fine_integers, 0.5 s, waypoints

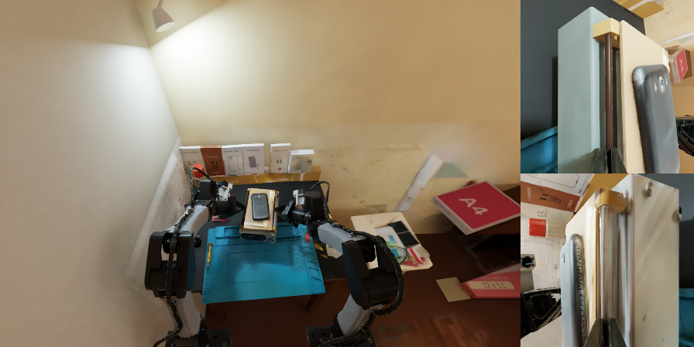R 421 -50 144, 54 72 -44, -5 -49 -87, 7. L 439 94 142, 39 -71 -58, -11 -67 74, 5. Camera -83 23 899, 69 -1 -73, -2 -100 -1
42137,-5049,14353,-20290,4055,-5664,681,43924,9352,14224,22414,781,5183,528

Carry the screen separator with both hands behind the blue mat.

53749,-5976,13960,-20555,2337,-4078,0,53007,8483,13204,22442,2986,5343,0
